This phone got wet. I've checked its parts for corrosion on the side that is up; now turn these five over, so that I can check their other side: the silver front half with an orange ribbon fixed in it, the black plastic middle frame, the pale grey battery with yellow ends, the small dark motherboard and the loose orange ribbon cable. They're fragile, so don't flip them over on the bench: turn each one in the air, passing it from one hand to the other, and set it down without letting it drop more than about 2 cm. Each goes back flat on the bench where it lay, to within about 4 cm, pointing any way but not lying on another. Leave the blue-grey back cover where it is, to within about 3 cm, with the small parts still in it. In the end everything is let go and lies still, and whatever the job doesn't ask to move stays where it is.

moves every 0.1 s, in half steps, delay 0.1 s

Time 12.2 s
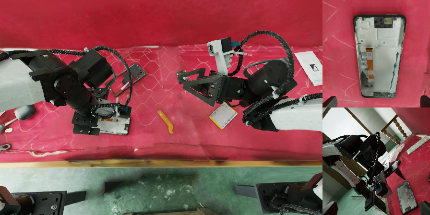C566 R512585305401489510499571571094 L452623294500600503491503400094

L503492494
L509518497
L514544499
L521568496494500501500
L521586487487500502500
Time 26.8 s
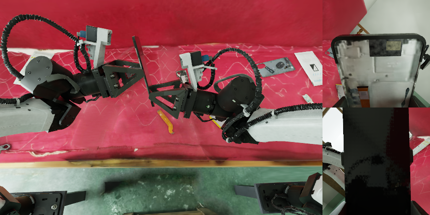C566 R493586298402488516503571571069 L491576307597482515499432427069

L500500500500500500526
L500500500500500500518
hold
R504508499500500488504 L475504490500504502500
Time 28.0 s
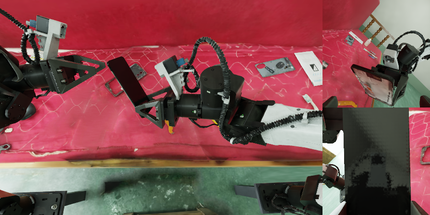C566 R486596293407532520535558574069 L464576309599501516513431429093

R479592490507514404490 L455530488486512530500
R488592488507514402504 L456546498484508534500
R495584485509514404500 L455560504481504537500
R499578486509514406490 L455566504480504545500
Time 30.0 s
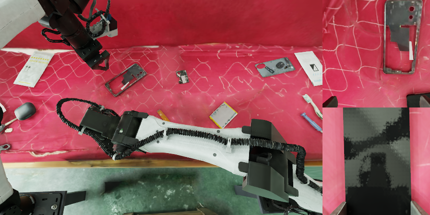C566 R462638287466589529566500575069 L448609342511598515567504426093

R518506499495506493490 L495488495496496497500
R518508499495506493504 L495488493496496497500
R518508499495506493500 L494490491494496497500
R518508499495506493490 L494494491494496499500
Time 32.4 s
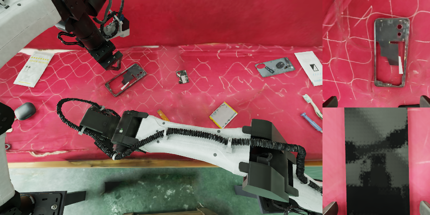C566 R462638286467590529566500575093 L460611342513597519567505426093

R514392500503502505500 L535580508489488504500
R506358501504502513500 L512560512491488504500
R492322511504502537500 L493534507491490503500
R478294518502502559500 L492516501492494501500
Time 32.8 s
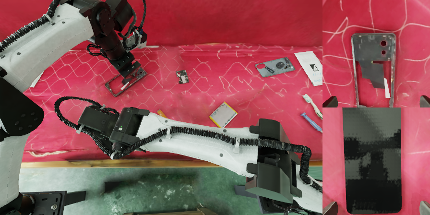C566 R465633285470591528566499575093 L469621342512598515567503426093

R496304532494504578500 L489514496492494501500
R511330551488508589500 L487516496491494503500
R533368563482508590500 L487518496491494503500
R537382568480508592500 L487518496491494503500
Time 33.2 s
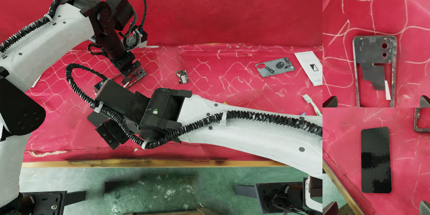C566 R470613289448582525566520572093 L470621342512598516567504426093

R542386562479506594500 L487518496491494503500
R545376557481504596500 L487518496491494503500
R549368555482502598500 L487518496491494503500
R555364557485502597500 L487516496491494503500
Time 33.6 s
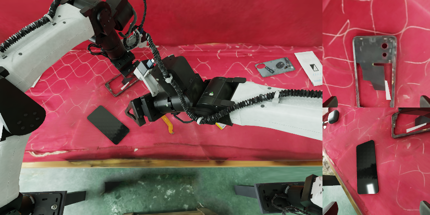C566 R484610300427565520562551559093 L470621343512598516567504426093

R559366555487502595500 L489516496492496501500
R564370550490500592500 L493514495494496501500
R566396550487502585500 L495508493
R568420551486502579500 L497508491
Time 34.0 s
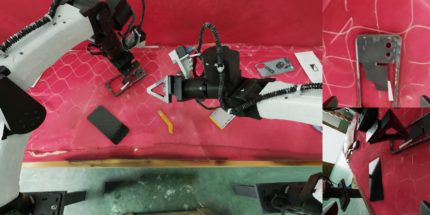C566 R498604311410539522544578544093 L468622343512598515568503427093

R569422547487504575500 L497508491
R569432545487504571500 L497508491
R562444538487504563500 L497508491
R559448535490504555500 L497508491
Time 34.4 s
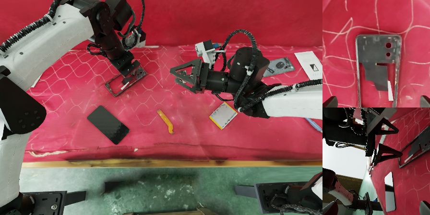C566 R511601321405513527521593529093 L468622343512598515568503427093

R546454527494504544500 L497508491
R537462519498504536500 L497508491
R518470511500502522500 L497508491
R503478509502502511500 L499508492
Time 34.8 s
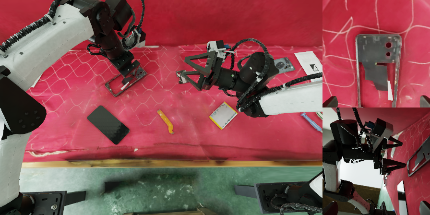C566 R518599327405498532505598519093 L468622343512598515569503428093

R499478506505500505500 L499508492
R499478504508500503500 L499508492
R501478506508500503500 L499508492
R499478504508500503500 L499508492
R499478504508500503500 L499508494
R499478504508500503500 L499508494
R499478504508500503500 L499508494
R499478504508500503500 L499508494
R499478504508500503500 L499508494
R499478504508500503500 L499508494
R499480504508500503500 L499506494
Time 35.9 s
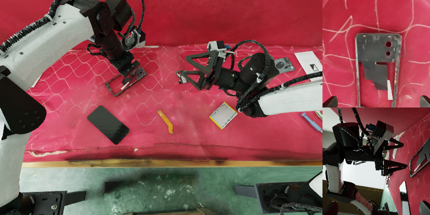C566 R518599328406497533503598518093 L468622343511598515569503428093

R500484502506500503500 L501506496
R500486502506500503500 L501506496
R502488500 L501506496
R502488500 L501506496
R500488500 L501506496
R502488500 L501506496
R502488500 L501506496
R500488500 L501506496
R500488500 L501504496
R500488500 L501504496
R502488500 L501504496
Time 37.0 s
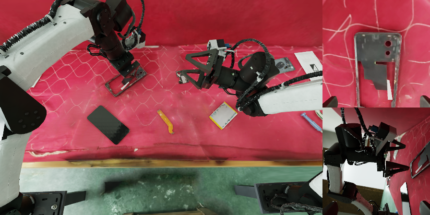C566 R518598328406497533503598519093 L468623343511598514569502428093

R502488500
R500490500
R502490500 L500522500495504503500
R502490500 L498542502493506505500
R500490500 L500564510495508505500
R500490500 L504568521497510504500
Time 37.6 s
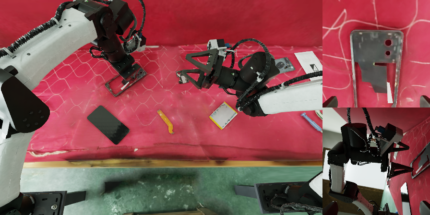C566 R518598328406496533503598519093 L468628342509599510569501427093

R500490500 L501562516500510502500
R502490500 L498562512498508502500
R502490500 L502544513502506500500
R500492500 L503538515504506499500
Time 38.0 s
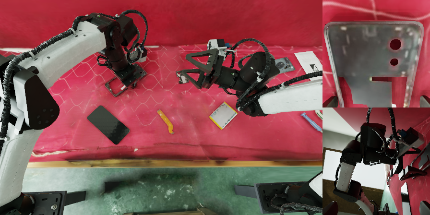C566 R518598328406496533503598520093 L467638341505600504568499426093

R500492500 L504546513504506499500
R502492500 L502554511502506498500
R502494500 L500552510502506500500
R500494500 L501552508500506500500
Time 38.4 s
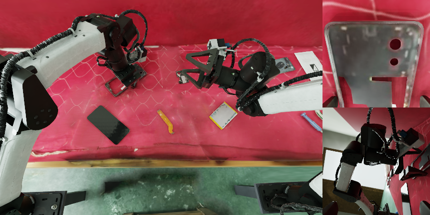C566 R518598328406496533502598520093 L467638341506600505568499426093

R500494500 L502528511502504500500
R502494500 L506506513505504497500
R500494500 L506506513
R500494500 L506508513
R502494500 L506508513
R502494500 L506508513
R502494500 L504508513
R500494500 L506508513
R500494500 L506508513
R502494500 L506508513
R502496500 L506508513
R502496500 L506508513
R500496500 L506508513
L506508513
L506508513
L506508513504504499476
L506510513504504499476
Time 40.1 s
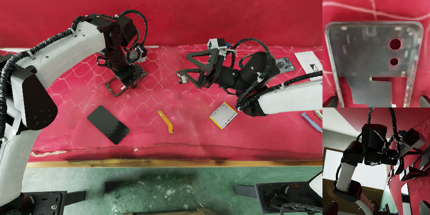C566 R518597328406495533502598520093 L467638341506600505568500426088

L504508509502504498486
L505510505500504498493
L507510505500504498493
L505510505500504498493
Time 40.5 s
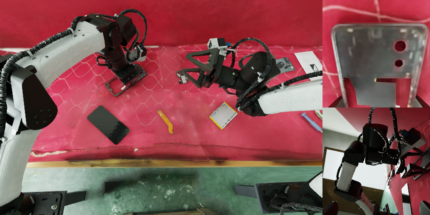C566 R518597328406495533502598521093 L466638342506600506568500426076

L497486491498502502490
L490462476493500507490
L496410479500500498504
L503358484510498490500
L531328499519490461500
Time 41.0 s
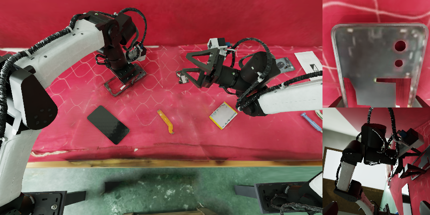C566 R518597328406495533502598521093 L466636341506600504568499426076

L556294514528482434500
L575292524525474407490
L585314534521470392504
L583352533512470390500
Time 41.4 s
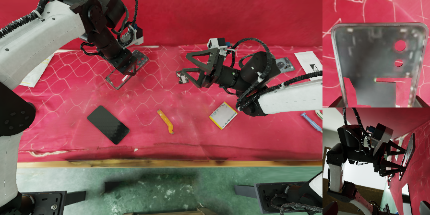C566 R518597328406495533502598521093 L472617341531594511572484432076

L582376531505474393500
L579374526504478397490
L575356524508480398490
L566340518514482401504
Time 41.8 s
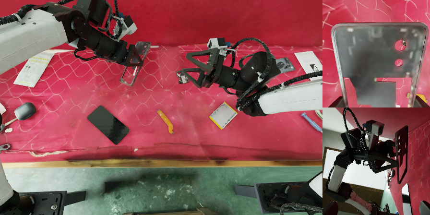C566 R518597328406495533502598521093 L479613342565575514569449448076

L558330515515482403500
R495518507494504497500 L553330510517484407500
R487536514491506496500 L548332505518486410500
R477540514489506494500 L542354501515486415500
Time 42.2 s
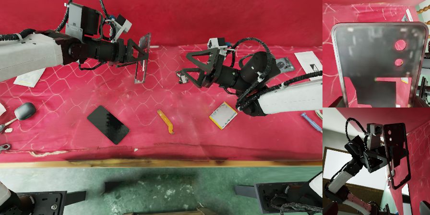C566 R518596328406494533502598521093 L486608342586547521552424461076

R469546515489506494500 L539370497511488419500
R460548507489506492500 L531376497510484421500
R455548504489504492500 L529384499510480421500
R460548505489504492500 L528404491507482426500
